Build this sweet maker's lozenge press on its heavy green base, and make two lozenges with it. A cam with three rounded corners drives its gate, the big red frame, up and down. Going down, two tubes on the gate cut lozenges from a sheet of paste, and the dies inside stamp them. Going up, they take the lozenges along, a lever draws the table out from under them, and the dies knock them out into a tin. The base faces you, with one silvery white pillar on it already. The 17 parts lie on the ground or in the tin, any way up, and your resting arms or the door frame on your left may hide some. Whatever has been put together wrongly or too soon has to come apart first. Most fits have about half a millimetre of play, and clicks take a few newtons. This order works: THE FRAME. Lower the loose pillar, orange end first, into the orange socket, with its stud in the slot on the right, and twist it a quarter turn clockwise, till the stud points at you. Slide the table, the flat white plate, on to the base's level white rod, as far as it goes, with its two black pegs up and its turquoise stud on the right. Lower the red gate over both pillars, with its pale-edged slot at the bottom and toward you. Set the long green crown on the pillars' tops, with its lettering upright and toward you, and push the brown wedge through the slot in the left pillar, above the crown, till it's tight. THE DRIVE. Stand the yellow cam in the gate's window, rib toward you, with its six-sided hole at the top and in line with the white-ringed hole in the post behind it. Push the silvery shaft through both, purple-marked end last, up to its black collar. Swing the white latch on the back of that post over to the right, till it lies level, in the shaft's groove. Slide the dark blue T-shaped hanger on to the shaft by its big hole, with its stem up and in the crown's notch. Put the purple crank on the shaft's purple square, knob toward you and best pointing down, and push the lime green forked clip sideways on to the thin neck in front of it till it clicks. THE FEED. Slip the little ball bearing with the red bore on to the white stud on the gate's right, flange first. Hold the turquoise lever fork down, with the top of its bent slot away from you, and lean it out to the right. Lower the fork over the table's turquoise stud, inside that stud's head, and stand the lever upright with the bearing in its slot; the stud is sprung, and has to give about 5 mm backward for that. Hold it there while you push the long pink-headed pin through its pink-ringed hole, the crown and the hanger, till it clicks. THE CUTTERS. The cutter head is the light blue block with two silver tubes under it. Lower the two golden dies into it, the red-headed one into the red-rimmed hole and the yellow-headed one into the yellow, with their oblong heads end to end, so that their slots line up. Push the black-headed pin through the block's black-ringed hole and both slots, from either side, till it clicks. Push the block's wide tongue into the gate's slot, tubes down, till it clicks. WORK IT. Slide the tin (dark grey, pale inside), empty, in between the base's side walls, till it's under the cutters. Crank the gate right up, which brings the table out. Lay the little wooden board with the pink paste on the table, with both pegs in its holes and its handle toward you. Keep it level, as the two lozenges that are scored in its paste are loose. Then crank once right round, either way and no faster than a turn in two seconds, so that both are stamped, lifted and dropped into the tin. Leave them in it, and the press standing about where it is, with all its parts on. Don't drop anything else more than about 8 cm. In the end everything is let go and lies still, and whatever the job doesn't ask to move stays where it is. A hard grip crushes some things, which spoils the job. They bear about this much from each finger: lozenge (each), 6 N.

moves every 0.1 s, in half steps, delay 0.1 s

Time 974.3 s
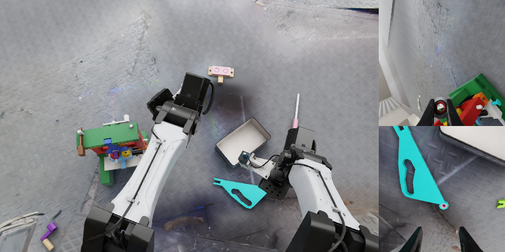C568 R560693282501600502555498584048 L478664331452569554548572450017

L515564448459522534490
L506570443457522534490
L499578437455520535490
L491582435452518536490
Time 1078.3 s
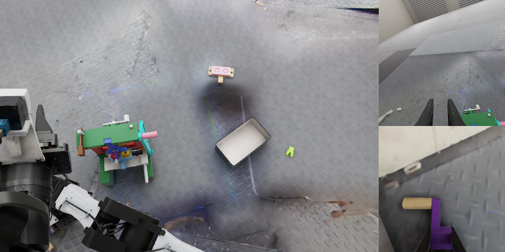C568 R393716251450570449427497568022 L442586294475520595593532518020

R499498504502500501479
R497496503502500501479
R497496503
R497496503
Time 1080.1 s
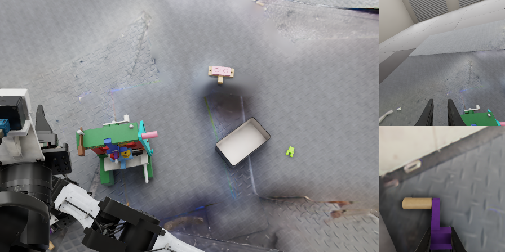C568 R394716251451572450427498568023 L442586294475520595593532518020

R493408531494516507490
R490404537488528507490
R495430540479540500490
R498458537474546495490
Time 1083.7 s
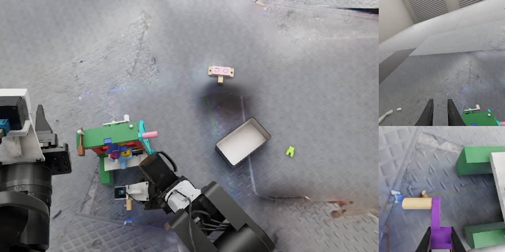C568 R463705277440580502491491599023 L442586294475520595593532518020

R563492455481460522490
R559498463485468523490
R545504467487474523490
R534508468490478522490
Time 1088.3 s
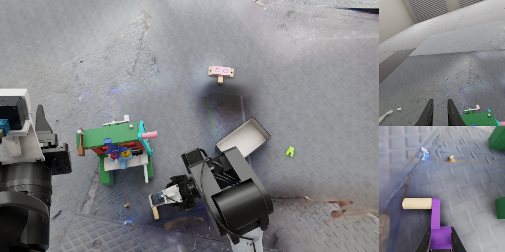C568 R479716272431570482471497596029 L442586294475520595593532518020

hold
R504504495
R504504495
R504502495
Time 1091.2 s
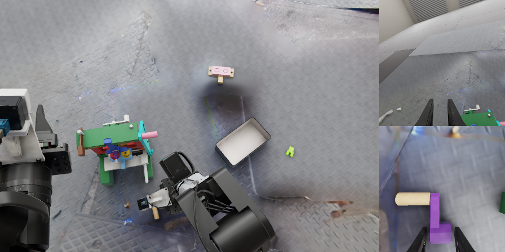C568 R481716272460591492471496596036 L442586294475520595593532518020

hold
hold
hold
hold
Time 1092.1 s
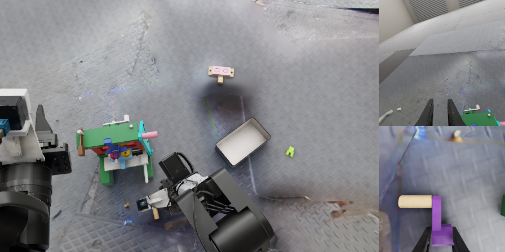C568 R481716272459591491471496596028 L442586294475520595593532518020

hold
R498502501501502498473
R498502501501502498473
R499502502501502498478
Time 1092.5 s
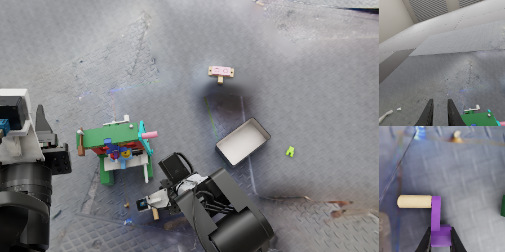C568 R480716271459591491471496596023 L442586294475520595593532518020

R501502504501502498478
R501502504501500498478
R501502504
R501502504
R501502504
R501502502
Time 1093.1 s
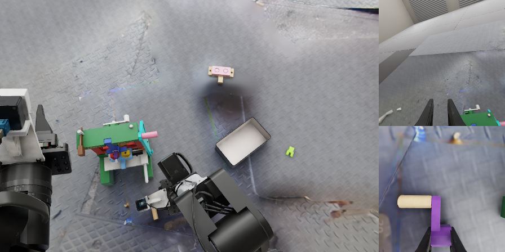C568 R480716272459591491472496596023 L442586294475520595593532518020

R503502503
R504502501
hold
R502502499
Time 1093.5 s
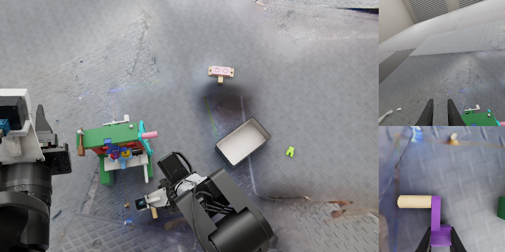C568 R480715272459591492472495596023 L442586294475520595593532518020

R503504497
R503502497
R503502497
R503502497
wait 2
R501490498 L500500500500500500509
R501478498 L500500500500500500509
R501466498 L500500500500500500505
R497452503
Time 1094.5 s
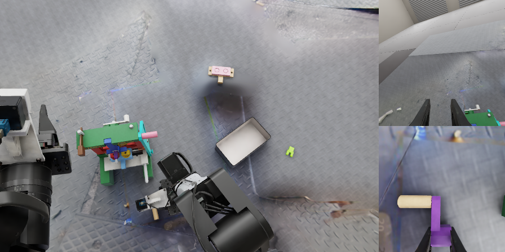C568 R481715271460591490472498596023 L442586294475520595593532518028

R512436522502508501490
R531428536497518495490
R546426542493524490490
R556428537487528486490 L518524497498506506500
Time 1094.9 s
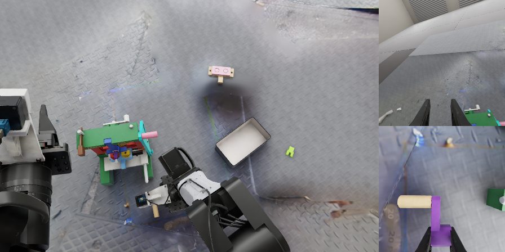C568 R483707274460591492476498597023 L442586294475520595593532518028

R560432521484528483490 L535550493498514514500
R562436509482528482490 L546570490495520517500
R561438505482528482490 L553570490496524522500
R559440504482530482490 L555558491500526523500
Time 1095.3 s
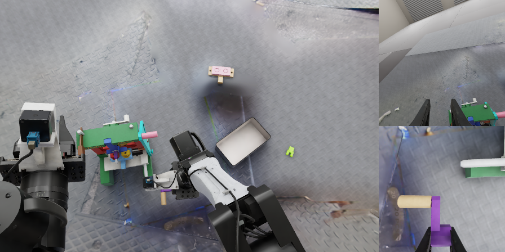C568 R491698280466594492489505599023 L446596293480523595592537511028

R555442503482530482490 L555554491502528523500
R552446500482532482490 L555556491502528523500
R548448499484532483490 L555558491504528524500
R546450499484532483490 L557558491504528524500
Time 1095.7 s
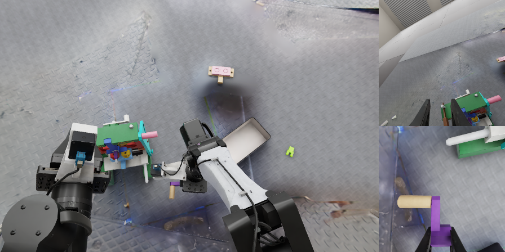C568 R498691283472595489503513599023 L454607291490524596589546498028

R542452498484532483490 L557560491502530523500
R540454499486534484490 L557558491504530524500
R537458496486534484490 L555558489504528522500
R535462495486534484490 L556560487502530523500
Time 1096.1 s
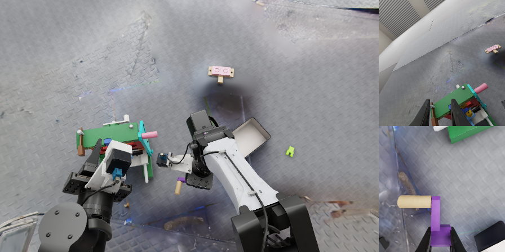C568 R504686284478596485518519596023 L462620290501526596582554485028

R532464499486534484490 L555558489502530521500
R528468498486534484490 L553556488504528522500
R526474497484534483490 L555562489502528521500
R524480495482534482490 L556566487502528521500
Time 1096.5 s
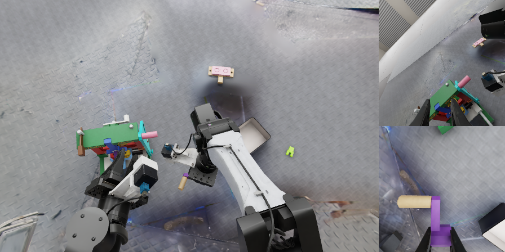C568 R508682285482597483533522592023 L471631288511529595574562473028

R523486494480534482490 L553568490502528521500
R521488493480534482490 L553572488500528521500
R518490495480536482490 L555572489500528521500
R516490494482536482490 L555568489500528521500
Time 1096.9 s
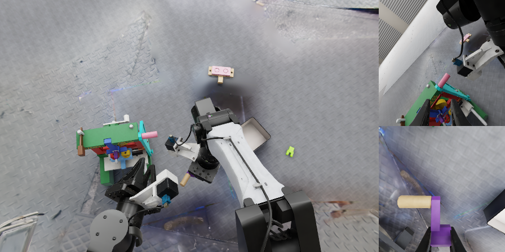C568 R510680285487597478548526584023 L478643286521533592563568462028

R514490496483536480490 L553568488502528521500
R514492496483536480490 L552568486503526520500
R511494497483534480490 L551568483503526520500
R510494495485526485490 L551566483503526518500
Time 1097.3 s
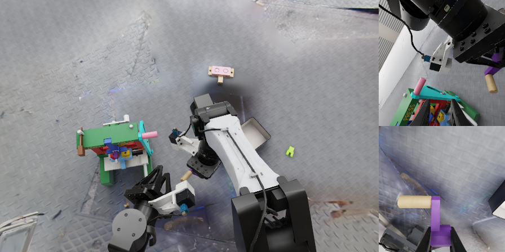C568 R511680286491596473562527574023 L487656284529538588550572452028

R509494492490518491490 L546560486504524516500
R507492490493510494490 L541552487504522514500
R507492491495508495490 L536540490505518510500
R506492493497506495490 L530530490506516508500
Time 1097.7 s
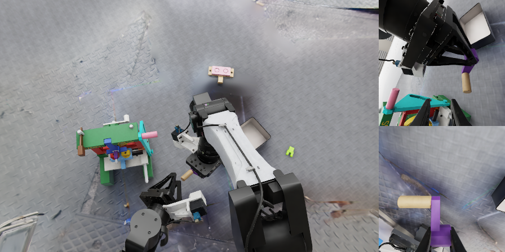C568 R511680286492595470568527568023 L493667281535543583538575446028

R506492493497504497490 L526524491505512505500
R505494495 L520522489503510505500
R504494499 L515520490501508504500
R502496501 L512522489501508504500
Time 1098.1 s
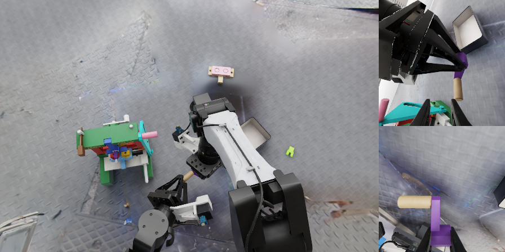C568 R511679285493595469569527567023 L497670281538542582533577445028

L510524488500506506500
L510526486498506506500
L510524486498506506500
L505520491499504504500
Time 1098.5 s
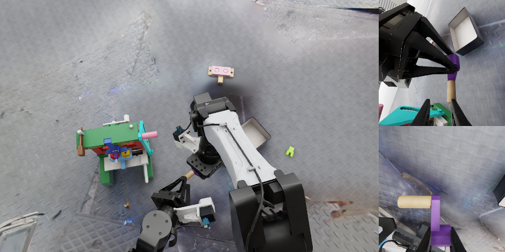C568 R512679285493595469570527567023 L499672280540543581530577444028

L500518492
L498514491
L498512491
L496512491
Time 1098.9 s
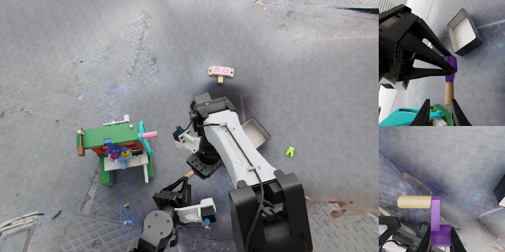C568 R512679285493595469570527567023 L500673280540543581529578444028

L496514491
L498512491
L499508496
L501504498
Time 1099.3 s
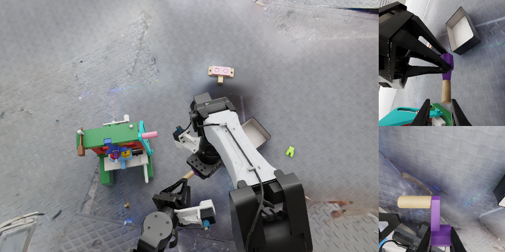C568 R512679285493595469570527567023 L499674279540544580528578444028

hold
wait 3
L503506503496500501500
L505512505491500502500
L508518509487500501500
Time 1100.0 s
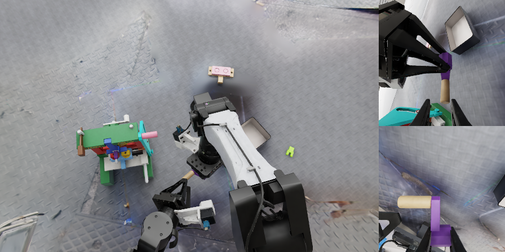C568 R512679285493595469570527567023 L499675279540544580528577443028

L511518513485500500500
L516518523488500499500
L518520530490500497500
L520520533493498496500
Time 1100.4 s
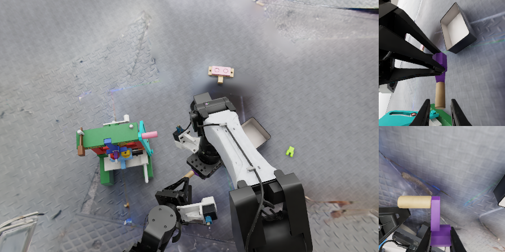C568 R512679285493595469570527567023 L501679281540549578526575439028

L518514532497498495500
L518504532500498494500
L515500527500498494500
L514498525
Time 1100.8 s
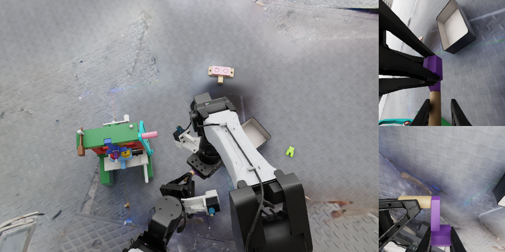C568 R512679285494595469570527567023 L503683285539551576525574437028

L512496522502498494500
L512498522502498494500
L514498523502498494500
L512496522
